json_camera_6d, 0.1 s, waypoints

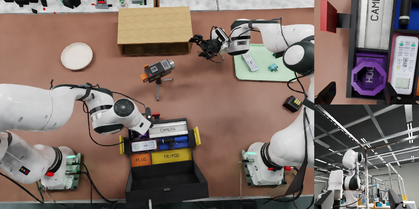R 184 -284 923, -78 20 -60, -45 -84 30, 90. L -109 120 982, 3 31 95, 19 93 -31, 83. Camera 1048, 0 -33 -94
{"right": {"position": [0.184, -0.284, 0.923], "rotation": [0.443, -0.500, -0.744, -0.448, -0.842, 0.299], "gripper": 0.090}, "left": {"position": [-0.109, 0.120, 0.982], "rotation": [0.982, -0.184, 0.035, 0.186, 0.931, -0.313], "gripper": 0.083}}

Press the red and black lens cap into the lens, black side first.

{"right": {"position": [0.184, -0.283, 0.922], "rotation": [0.447, -0.504, -0.739, -0.454, -0.840, 0.298], "gripper": 0.089}, "left": {"position": [-0.159, 0.083, 0.982], "rotation": [0.930, -0.352, 0.103, 0.366, 0.883, -0.293], "gripper": 0.083}}
